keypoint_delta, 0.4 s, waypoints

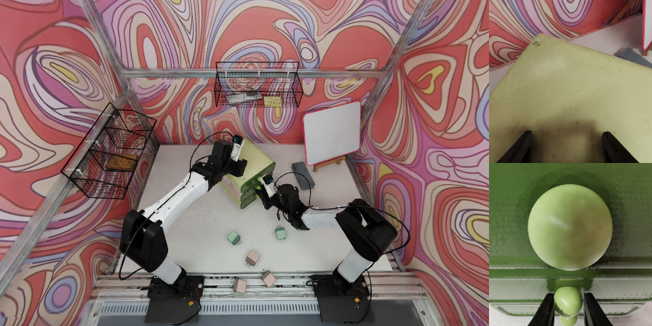R 70 771 488, -61 35 71, 76 0 65, 24. L -24 640 543, 37 59 71, 88 1 -47, 61. Camera 883, 0 77 64, 100 0 0

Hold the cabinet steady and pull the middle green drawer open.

R543494449513511505495511488 L500508500502509491494509495
